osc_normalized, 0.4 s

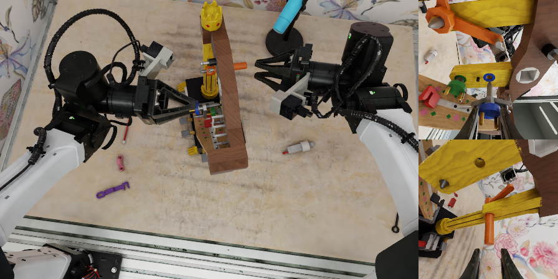R 448 -62 247, 14 97 -22, 45 13 89, 23. L 345 65 268, 4 -100 -3, -9 -4 100, 25. Camera 159 1 764, 25 4 -97, 13 -99 -1

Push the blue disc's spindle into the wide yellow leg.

[0.000, 0.000, 0.000, 0.000, 0.000, 0.000, 0.50, 0.000, 0.001, 0.001, 0.000, 0.000, 0.000, 1.00]
